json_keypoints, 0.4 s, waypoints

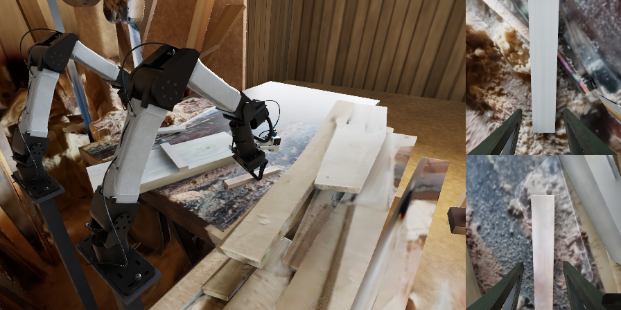R 452 -269 22, 26 -11 -96, -39 -92 0, 61. L 438 282 22, 29 -11 -95, -62 -78 -10, 62. Camera -148 -677 485, 68 56 -48, 63 -77 0
{"right": {"points": [420.6, -255.5, 137.4, 467.8, -232.0, 22.3, 436.5, -306.6, 22.6]}, "left": {"points": [403.6, 295.0, 136.1, 412.9, 250.3, 17.7, 464.0, 314.4, 26.2]}}

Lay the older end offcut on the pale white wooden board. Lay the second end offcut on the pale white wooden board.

{"right": {"points": [420.8, -256.0, 134.6, 466.2, -233.8, 19.2, 436.5, -304.5, 19.4]}, "left": {"points": [402.8, 294.4, 134.7, 413.9, 251.2, 16.6, 461.6, 312.5, 24.5]}}
